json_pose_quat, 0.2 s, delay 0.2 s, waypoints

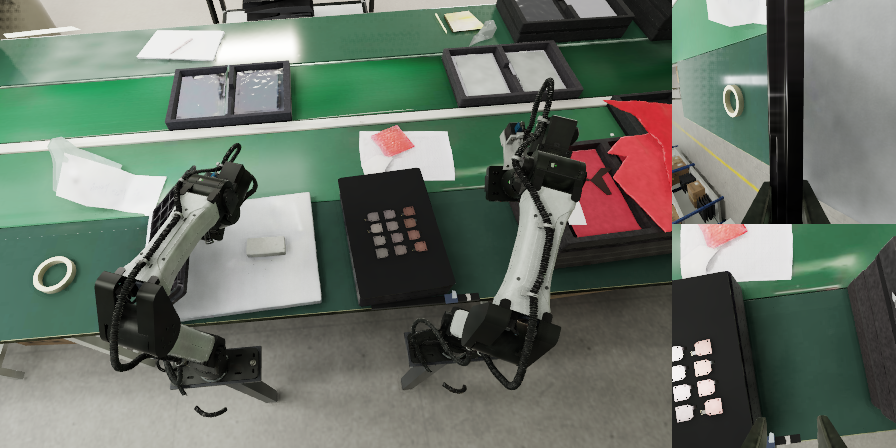R 262 -374 291, 53 -6 -85, -11 -99 0, 30. L 279 311 200, 25 68 -68, -1 -71 -71, 16. Camera -171 -12 967, 48 -2 -87, -8 -100 -2
{"right": {"position": [0.262, -0.374, 0.291], "rotation": [0.015, 0.960, -0.053, 0.274], "gripper": 0.030}, "left": {"position": [0.279, 0.311, 0.200], "rotation": [0.380, -0.916, 0.052, -0.116], "gripper": 0.016}}

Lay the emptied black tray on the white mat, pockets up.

{"right": {"position": [0.262, -0.373, 0.291], "rotation": [0.015, 0.960, -0.049, 0.276]}, "left": {"position": [0.281, 0.312, 0.195], "rotation": [0.402, -0.905, 0.034, -0.132], "gripper": 0.000}}
